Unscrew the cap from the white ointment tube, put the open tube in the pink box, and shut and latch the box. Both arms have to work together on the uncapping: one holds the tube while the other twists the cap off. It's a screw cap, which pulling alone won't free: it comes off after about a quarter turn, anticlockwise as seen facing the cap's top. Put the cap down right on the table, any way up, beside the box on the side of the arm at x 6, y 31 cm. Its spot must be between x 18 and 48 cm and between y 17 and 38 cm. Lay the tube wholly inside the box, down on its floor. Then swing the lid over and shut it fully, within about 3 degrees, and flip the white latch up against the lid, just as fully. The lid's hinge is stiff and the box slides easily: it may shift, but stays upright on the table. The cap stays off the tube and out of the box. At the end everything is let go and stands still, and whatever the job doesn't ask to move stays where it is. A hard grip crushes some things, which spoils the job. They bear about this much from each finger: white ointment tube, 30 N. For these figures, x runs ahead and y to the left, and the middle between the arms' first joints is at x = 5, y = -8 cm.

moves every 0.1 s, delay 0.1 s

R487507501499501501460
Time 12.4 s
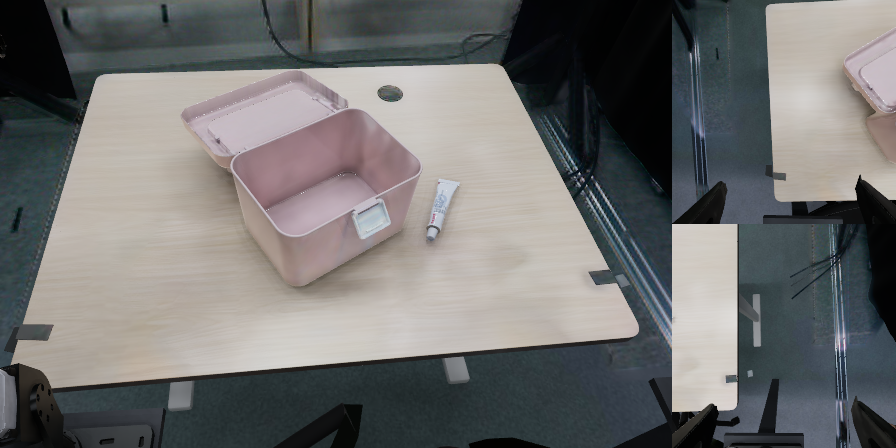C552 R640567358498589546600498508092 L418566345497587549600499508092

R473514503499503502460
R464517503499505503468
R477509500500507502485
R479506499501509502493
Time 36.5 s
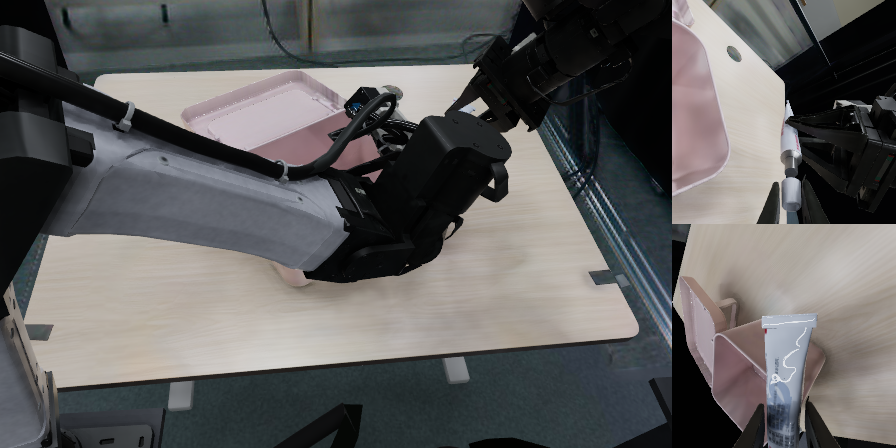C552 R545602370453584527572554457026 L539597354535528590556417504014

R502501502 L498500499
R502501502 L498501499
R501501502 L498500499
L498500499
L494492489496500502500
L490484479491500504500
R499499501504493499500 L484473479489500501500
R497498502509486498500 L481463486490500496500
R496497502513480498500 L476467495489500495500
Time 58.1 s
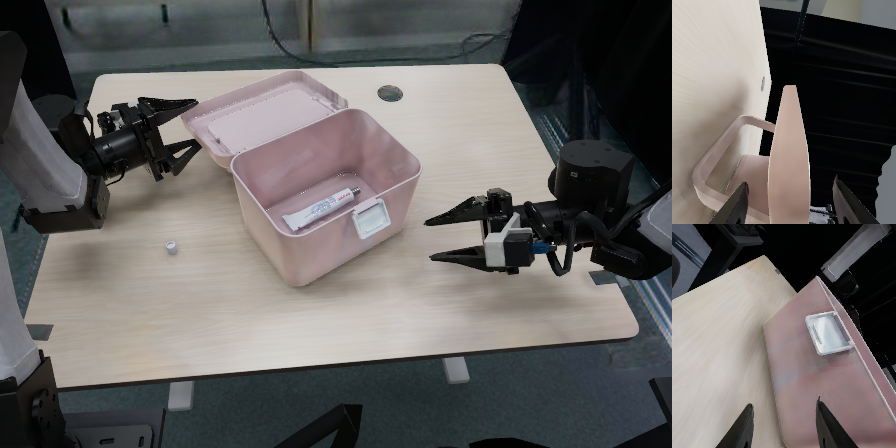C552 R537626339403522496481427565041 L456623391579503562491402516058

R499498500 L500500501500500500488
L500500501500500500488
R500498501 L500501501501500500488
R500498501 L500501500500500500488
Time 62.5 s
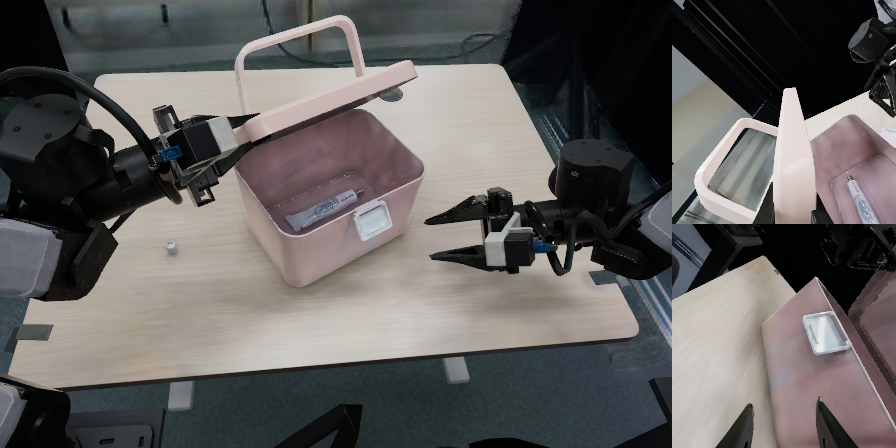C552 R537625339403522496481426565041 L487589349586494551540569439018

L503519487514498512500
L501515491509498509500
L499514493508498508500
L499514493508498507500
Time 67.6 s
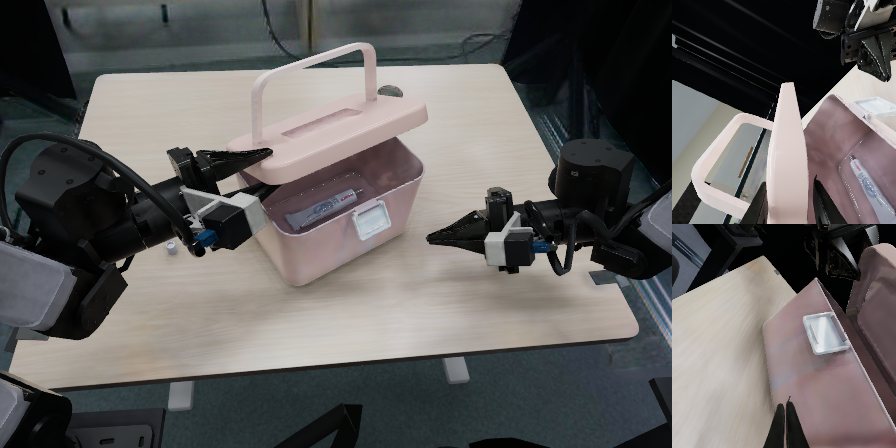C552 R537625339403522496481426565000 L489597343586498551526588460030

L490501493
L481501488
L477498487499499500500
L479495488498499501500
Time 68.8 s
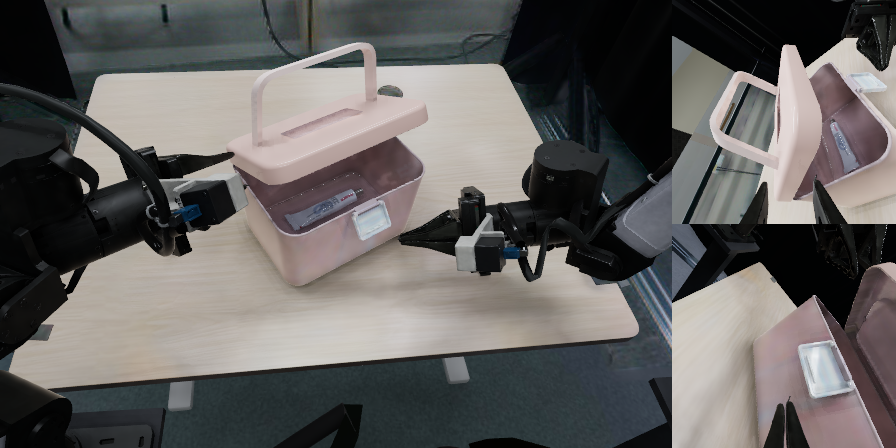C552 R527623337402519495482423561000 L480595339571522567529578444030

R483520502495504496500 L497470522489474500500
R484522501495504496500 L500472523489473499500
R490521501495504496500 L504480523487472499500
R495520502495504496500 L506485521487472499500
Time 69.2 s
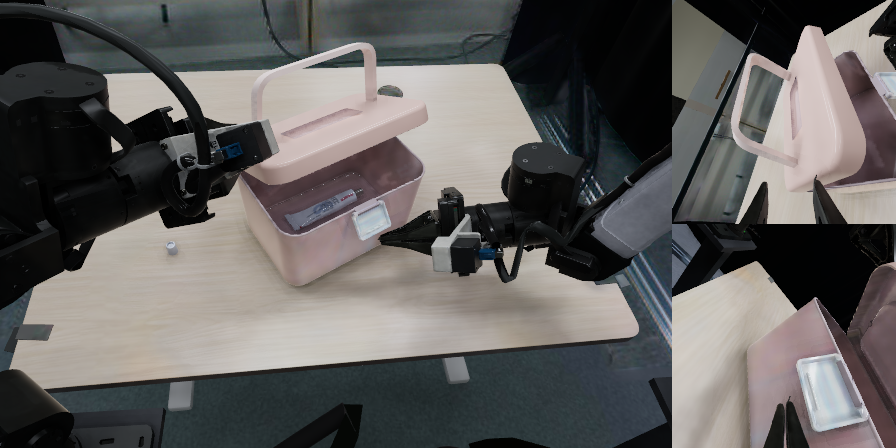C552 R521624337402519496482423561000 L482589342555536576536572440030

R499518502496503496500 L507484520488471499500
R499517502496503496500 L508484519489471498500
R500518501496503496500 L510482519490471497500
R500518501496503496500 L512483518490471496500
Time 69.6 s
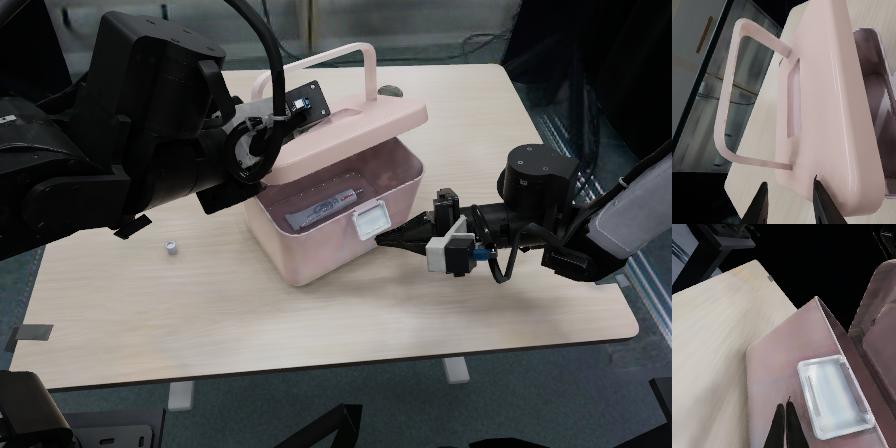C552 R520624338402519496483423561000 L487589346533554577544564437030

R500518501496502496500 L518489516490472496500
R500518500496502496500 L524494514491473495500
R500518500496502496500 L523506505496480493500
R501518500496503496500 L520517497501486492500
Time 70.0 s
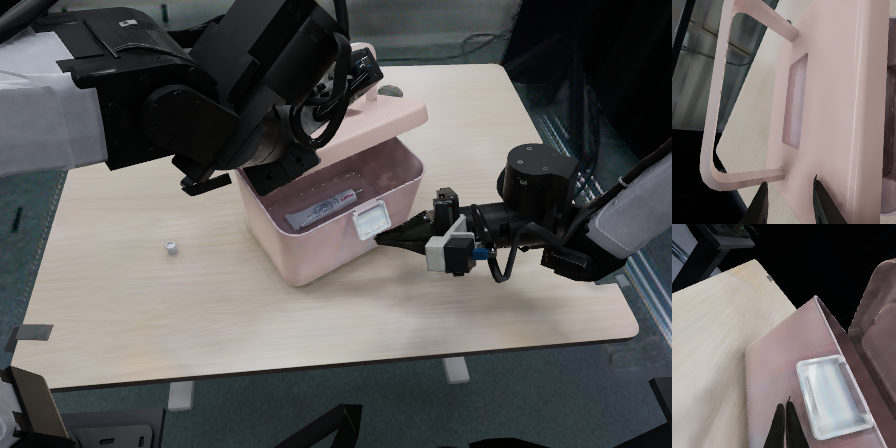C552 R520624338402519497483423561000 L493590348512567573555557439030

R501518500496502496500 L511513495502491493500
R501519500496502496500 L507523493501493496500
R501518500496502496500 L507529493500495498500
R501519500496503496500 L507529492500496499500
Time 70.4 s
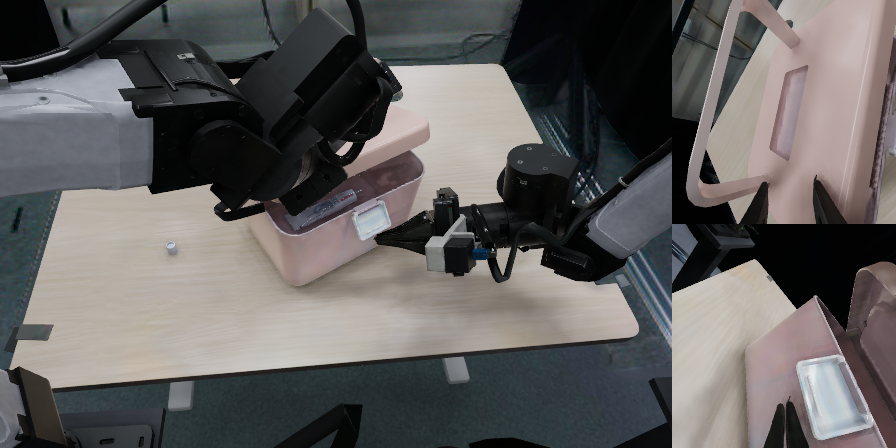C552 R520624338402519497483423561000 L497595346510565575562555444030

R501518500496503496500 L505528495500496500500
R501519500496502496500 L504523497500496499500
R501518500496502496500 L503521498500497499500
R501518500496502496500 L503518498
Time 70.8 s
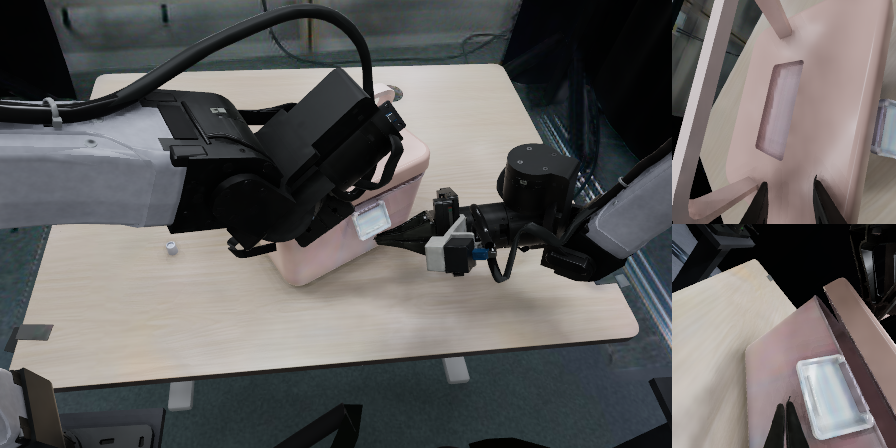C552 R520624338402519497483423561000 L499603343509566575562555444030

R501518500496502496500 L502514499
R501518500496503496500 L502513500
R501518500496503496500 L502513501
R501518500496502496500 L501514501
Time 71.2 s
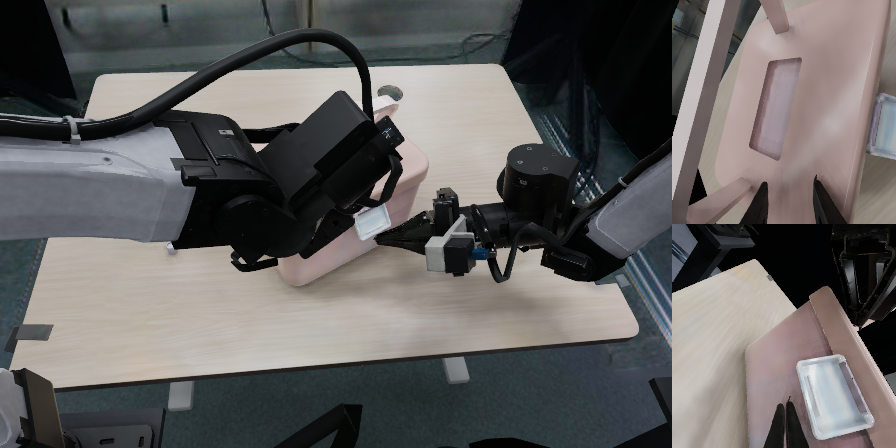C552 R520624338402519497483423561000 L499606342510565575563554445030

R501518500496502496500 L501516500
R501518500496502496500 L500518499
R501518500496502496500 L500518499498499502500
R501518500496503496500 L499518498497499502500
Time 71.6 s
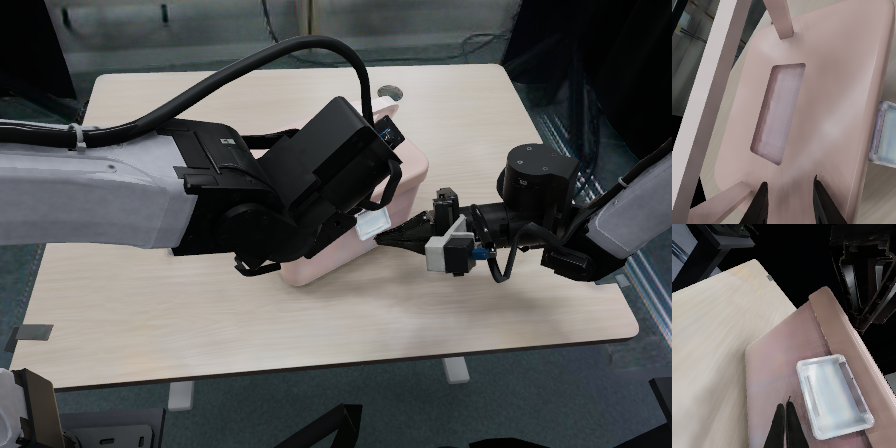C552 R520624338402519497483423561000 L499606343510563577565555447030

R501518500496503496500 L499518498497499502500
R501518500496502496500 L499518497496499502500
R501518500496502496500 L499518497496499503500
R501518500496502496500 L500518497496500503500
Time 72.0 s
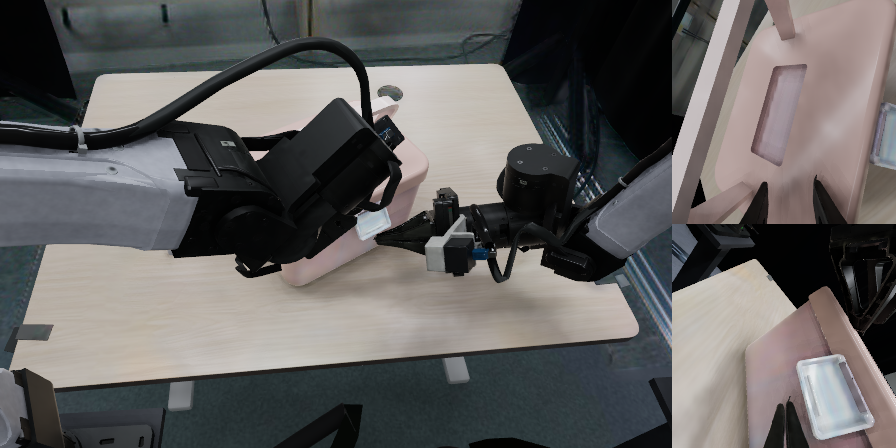C552 R520624338402519497483423561000 L499606343510562578565555448030

R501518500496502496500 L500518497496500503500
R501518500496503496500 L500518497496500503500
R501518500496503496500 L500518497496500503500
R501518500496502496500 L499518497496500503500
R501518500496502496500 L499518497496500503500
R501518500496502496500 L499517497496500503500
R501518500496502496500 L499517497496500502500
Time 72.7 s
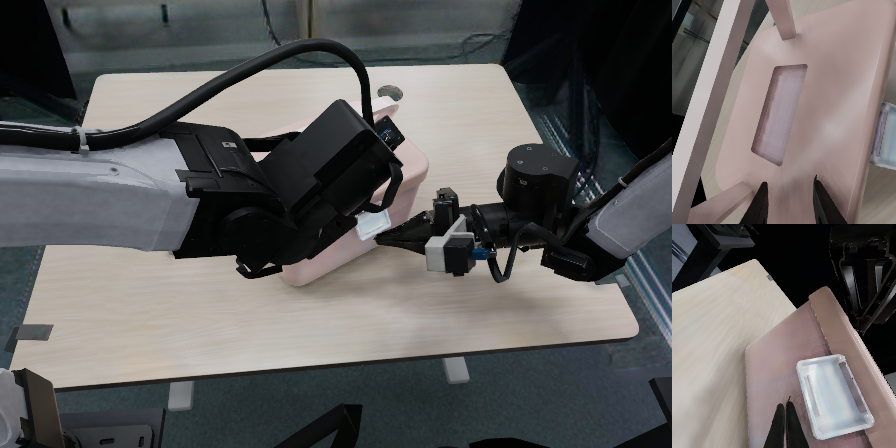C552 R520624338402519497483423561000 L499606343509562578565555448030

R501518500496502496500 L500517497496500502500
R501518500496503496500 L499518497496500502500
R501518500496503496500 L500518497496500502500
R501518500496502496500 L499518497495500503500
R501518500496502496500 L499518497495500503500
R501518500496502496500 L499517497495500503500
R501518500496502496500 L499517497495500503500
R501518500496502496500 L499517497496500503500
R501518500496503496500 L499517497496501503500
R501518500496503496500 L499517497495501503500
R501518500496502496500 L499518497495501503500
R501518500496502496500 L499517497495501503500
R498500501497502502500 L499517497496500503500
R496482503498503508500 L499517497496500503500
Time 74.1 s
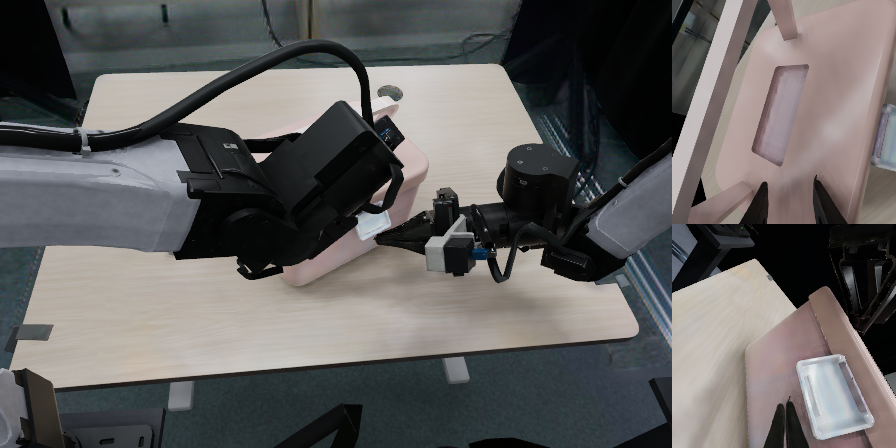C552 R520624338402518497484423561000 L499606343509562578566555449030

R496473502497503511500 L499517497495500503500
R496470501495503513500 L499517497495501503500
R497466502496503514500 L501517496494502502500
R499472503494503512500 L502517496494502501500
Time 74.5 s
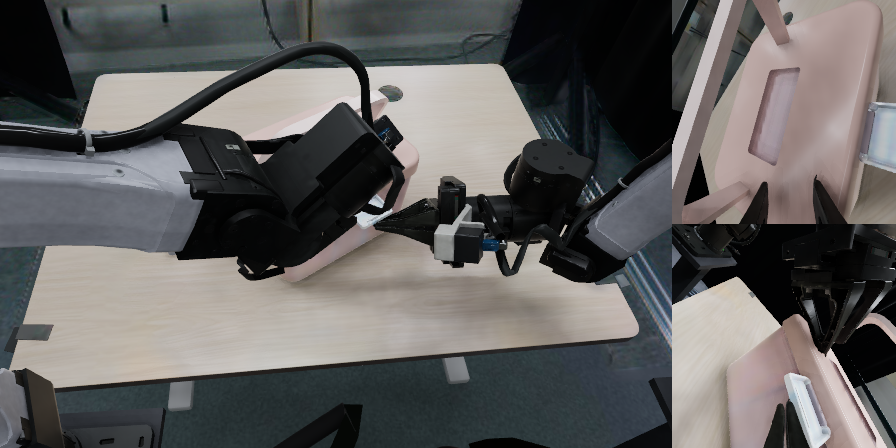C552 R519613338400502496496420560000 L499606344507561579566557451030

R499482504494504507500 L502517496494502501500
R500490506494505504500 L502517495494502501500
R499495511495508502500 L502517495494502501500
R499495514496510502500 L502517495494502501500
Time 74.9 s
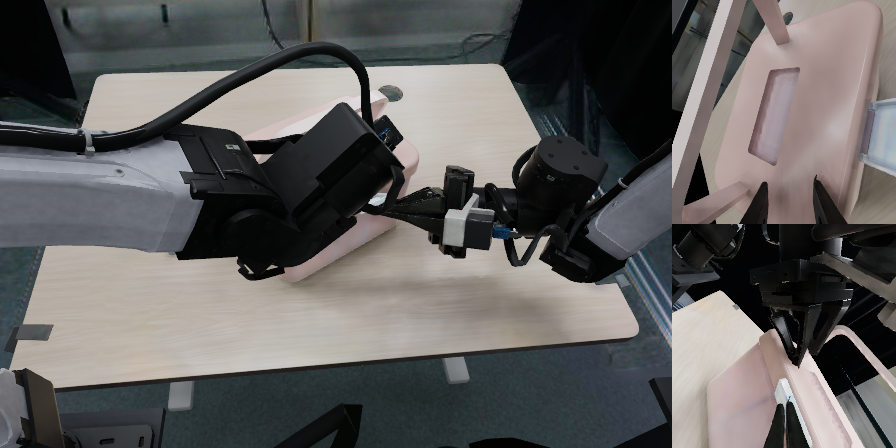C552 R519609338400497498501421562000 L499606344507561579566557451030

R500496513497509502500 L502517495494502501500
R500496513497509502500 L502517496494502501500
R500497513497509502500 L502517496494502501500
R500497514497510501500 L502517495494502501500
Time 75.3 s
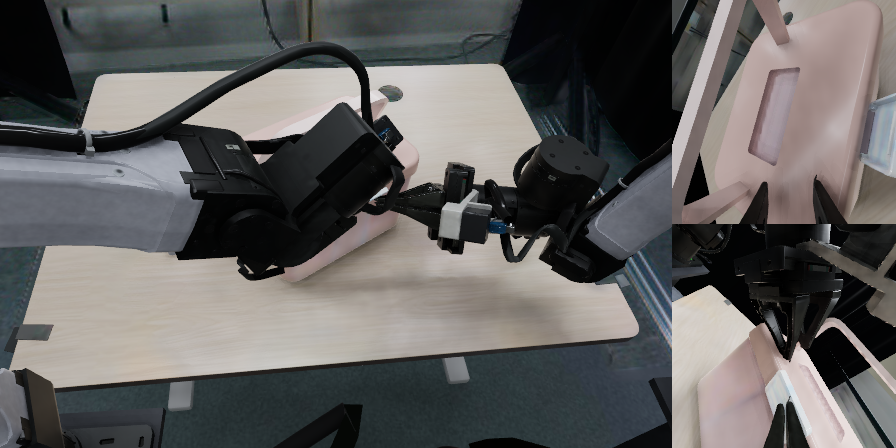C552 R519608341400496504506422562000 L499606344507561579566557451030

R500498514497510501500 L502517495494502501500
R500498515498510501500 L502517496494502501500
R500498512498508501500 L502517496494502501500
R500498509498507501500 L502517495494502501500
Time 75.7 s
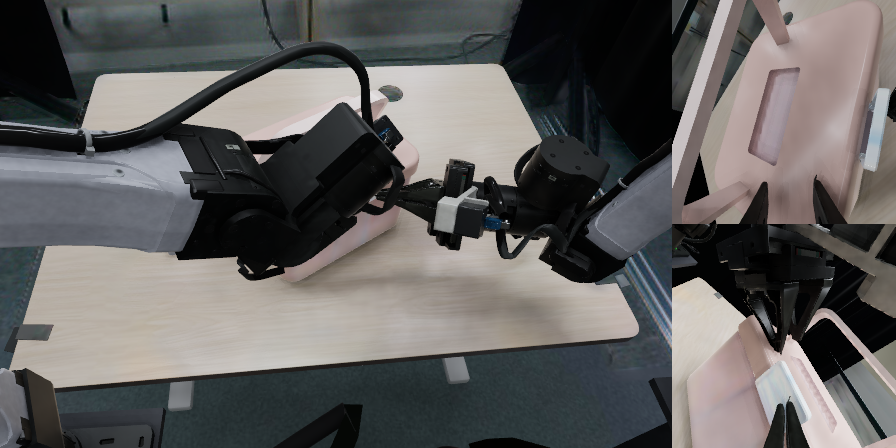C552 R519608343400495509509422562000 L499606344507561579566557451030

R500498507498505501500 L502517495494502501500
R500498506498505501500 L502517495494502501500
R500498505498504501500 L502517496494502501500
R500498505498504501500 L502517496494502501500
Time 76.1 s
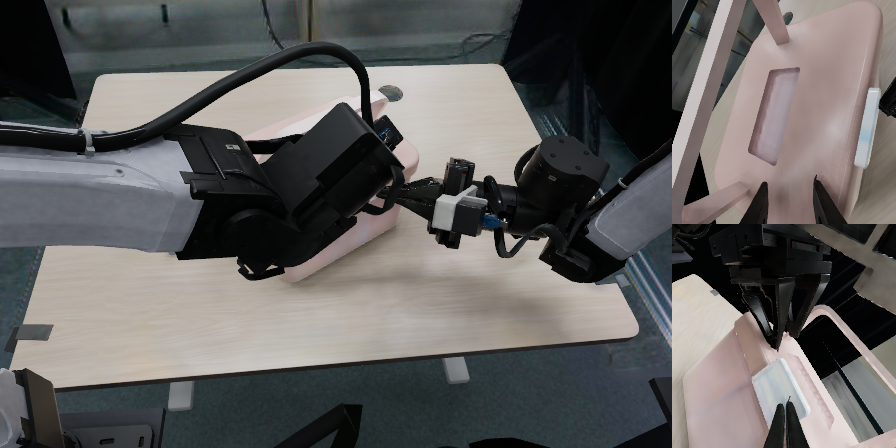C552 R519608344401495510510422562000 L499606344507561579566557451030

R500498505498504501500 L502517495494502501500
R500498505498504501500 L502517495494502501500
R500498505498504501500 L502517495494502501500
R500498505498504501500 L502517496494502501500
R500498505498504501500 L502517496494502501500
R500498504498503501500 L502517495494502501500
R500498504499503501500 L502517495494502501500
R500498504 L502517495494502501500
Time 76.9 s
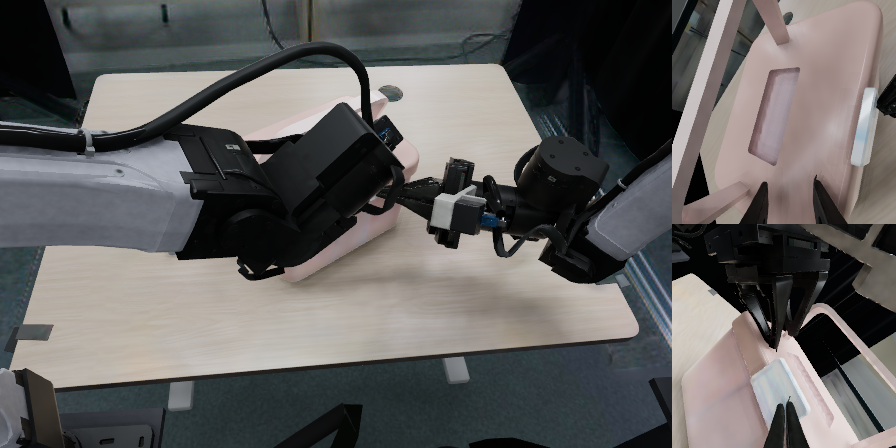C552 R519608344401495512511423563000 L499606344507561579566557451030

R500499504 L502517496494502501500
R501499504 L502517496494502501500
R501499504 L502517495494502501500
R501499504 L502517495494502501500
R501499504 L502517495494502501500
R501499504 L502517496494502501500
R501499504 L502517496494502501500
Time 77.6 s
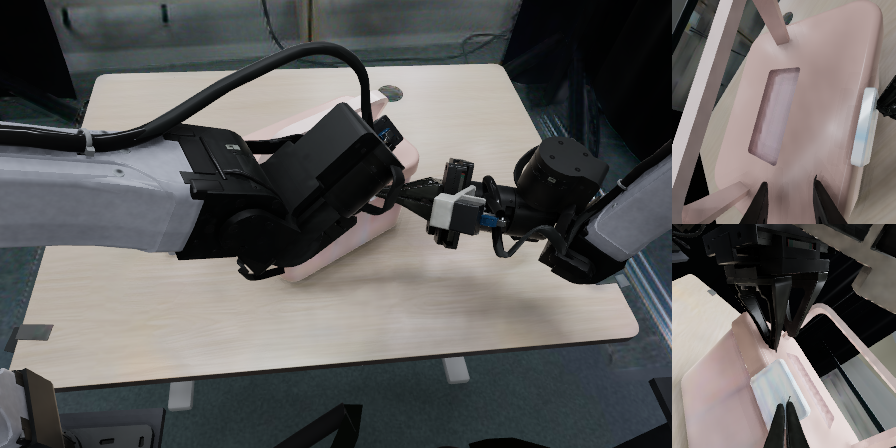C552 R519608344401495512512423563000 L499606344507560579566557451030

R501499504 L502517495494502501500
R501500504 L502517495494502501500
R501500503 L502517495494502501500
L502517495494502501500
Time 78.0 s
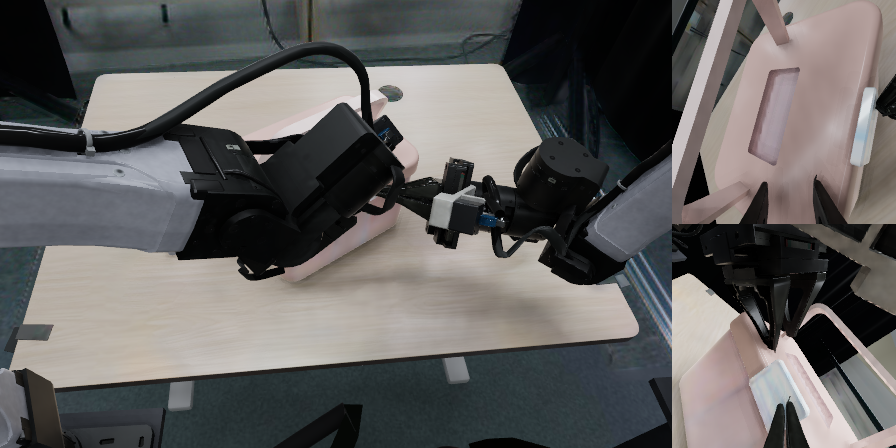C552 R518608344401495513512423563000 L499606344507560579566557451030

R508500495499500498500 L502504493496501501500
R515500488499500496500 L502490491498501501500
R524500482499500493500 L503476486499500500500
R527504478499498491500 L505465485501500497500
R523507479500497491500 L507461488504499493500
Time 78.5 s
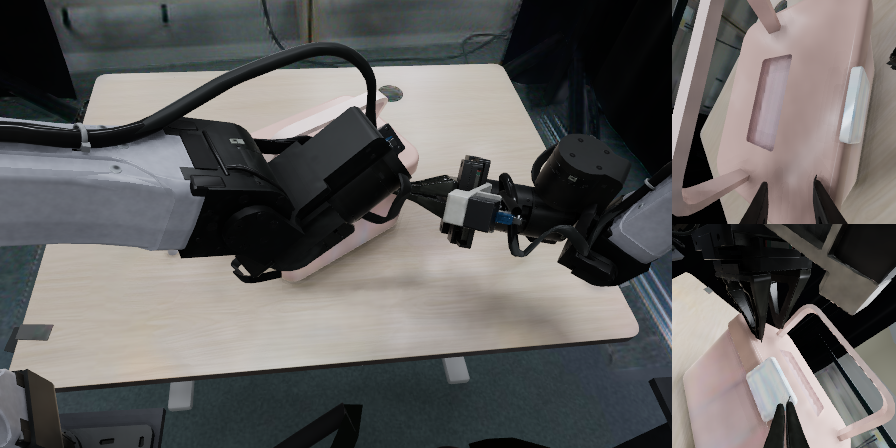C552 R523605342401497516513424564000 L497606340504565576561559447030

R520508481500496491500 L508455491506498490500
R518510483500496491500 L506454493506497490500
R516509484500496492500 L505456495507496491500
R514509485500496493500 L504459497507496491500
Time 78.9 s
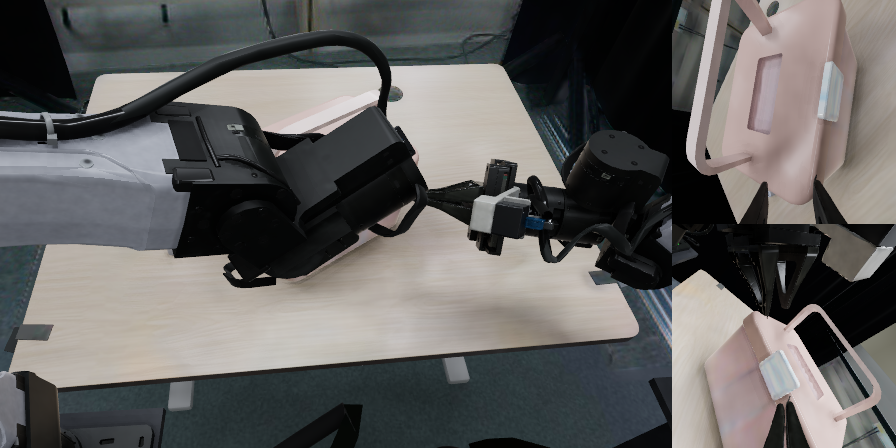C552 R529604339401504517508424565000 L498601334505566575559558445030

R512511486500496493500 L504462498507496491500
R511512487500496493500 L503464499507497491500
R510512488500496494500 L503465500507497491500
R510512488500496494500 L502466500507497492500
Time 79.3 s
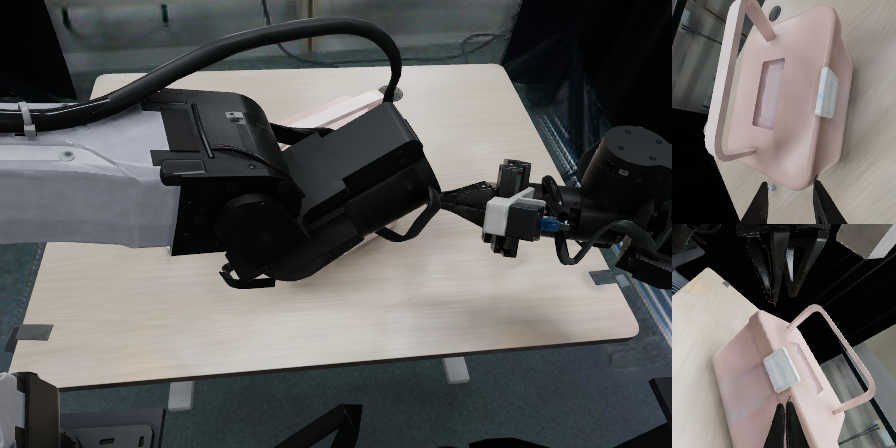C552 R532603337402508517505424565000 L499597332505566575560558445030

R510513488500495494500 L502466500507497492500
R510512488500495494500 L502467500507497492500
R508513489500495495500 L501469502507497492500
R506513490500495496500 L501470503506497492500
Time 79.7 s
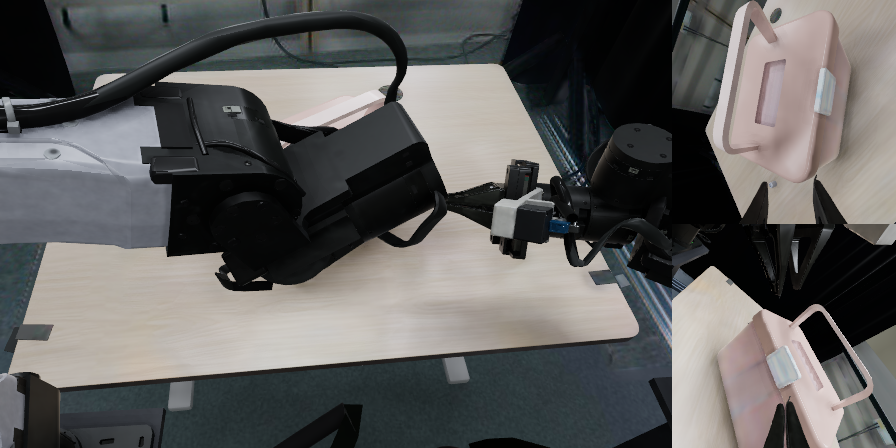C552 R533602336402510517503423564000 L499595330505566575561558445030

R505515491499496496500 L501472504506497493500
R505515491499496496500 L502472505506497492500
R505515491499496496500 L502474505506497493500
R505514491499495496500 L502474504506498493500
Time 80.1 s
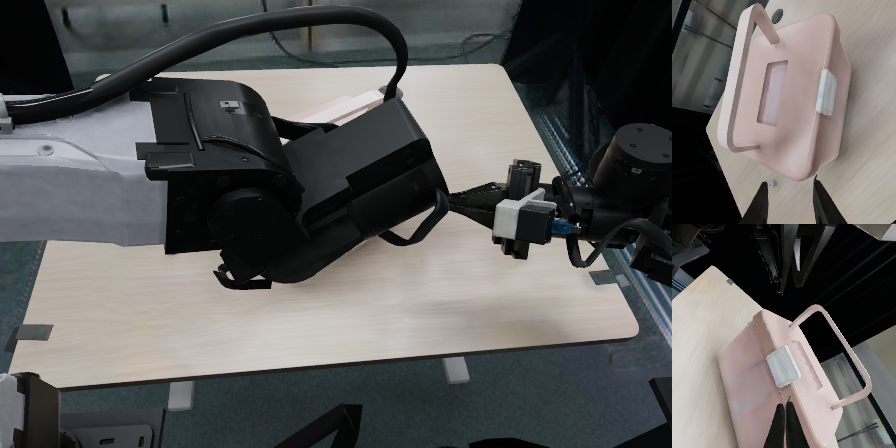C552 R534602336402510517503423564000 L499594330505566575561558446030

R505514491499495496500 L501475504506498493500
R505514491499495496500 L501475504506498493500
R505514491499495496500 L501475504506498493500
R505514491499495496500 L501475504506498493500
R503511492499496497500 L501475504506498493500
R502507494500497498500 L501475504506498493500
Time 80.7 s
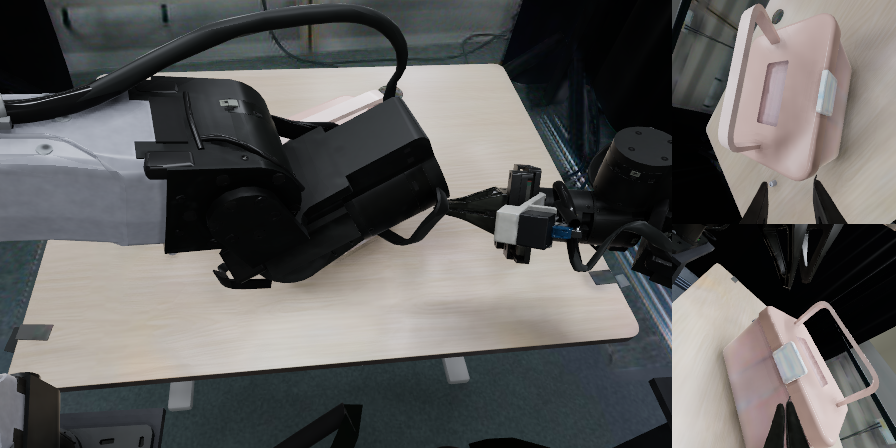C552 R534604335402512516501424565000 L499594330505565575562558446030

R501504496 L502478504506498494500
R500503497 L501486503504498496500
R500503497 L501494502
R500502497 L501497502
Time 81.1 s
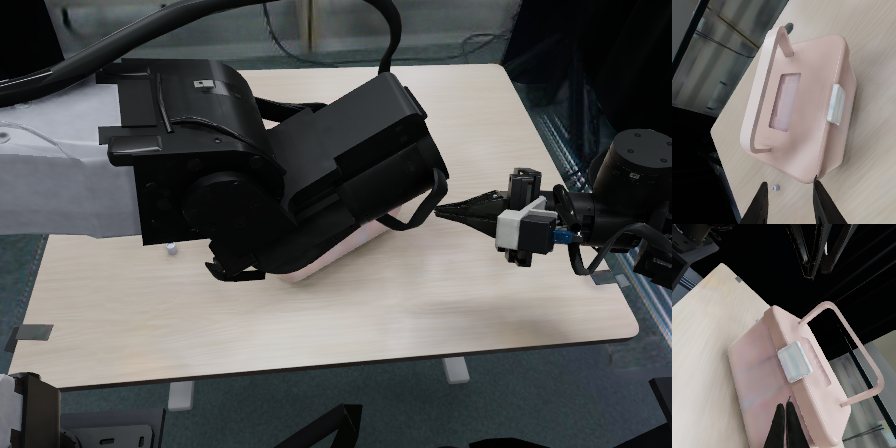C552 R535605335402513515500424564000 L499589331507562578565557450030

R500502497 L502498501
R500502497 L502498501
R500502497 L502498501
R500502497 L502498501
R500502497 L502498501
R500502497 L502498501
R500502497
R500502498
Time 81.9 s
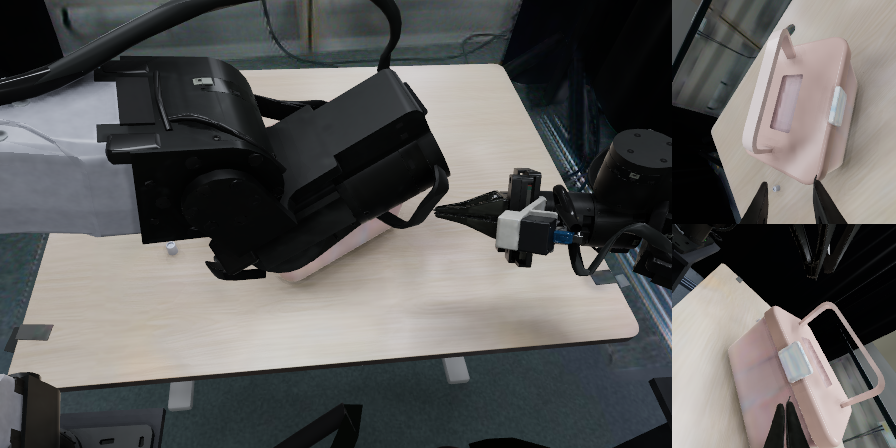C552 R535605334402513514499424564000 L499588331507561579566557450030

R500501499
hold
hold
hold
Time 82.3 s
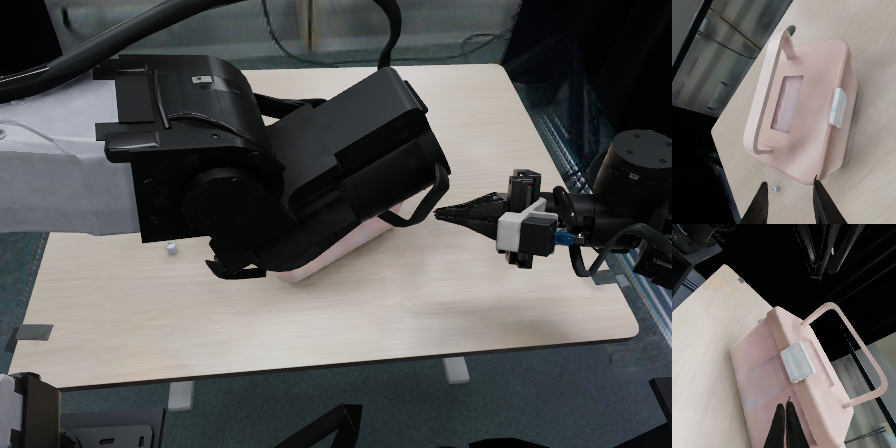C552 R535606334402514514498424565000 L499588331507561579566556450030

hold
R500500500500500500540
R500500500500500500540
R500500500500500500531
R500500500500500500511
R500500500500500500505
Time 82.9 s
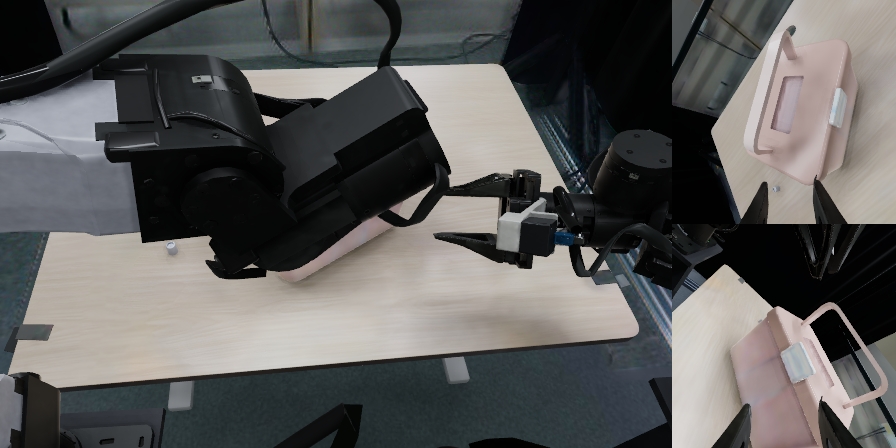C552 R535606334402514514498424565047 L499588331507561579566556450030

hold
hold
hold
hold
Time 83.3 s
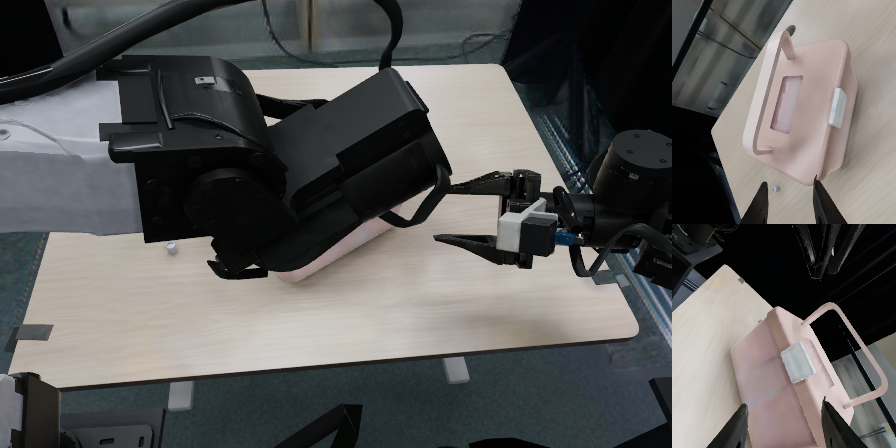C552 R535606334402514514498424565049 L500588331507561579566557450030

hold
hold
hold
hold
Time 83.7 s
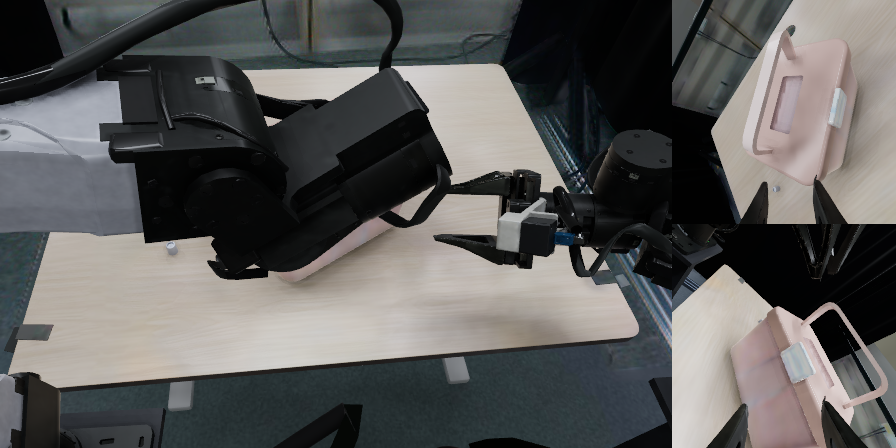C552 R535606334402514514498424565049 L500588331507561579566557450030

hold
hold
hold
hold
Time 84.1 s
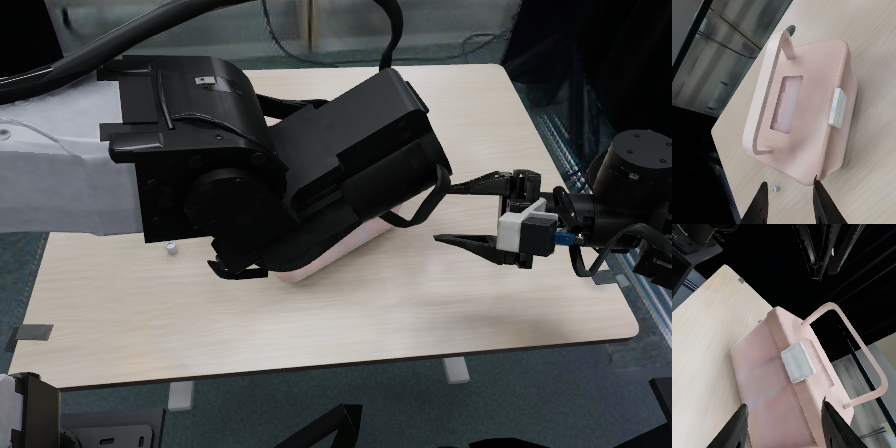C552 R535606334402514514498424565049 L500588331507561579566557450030

done
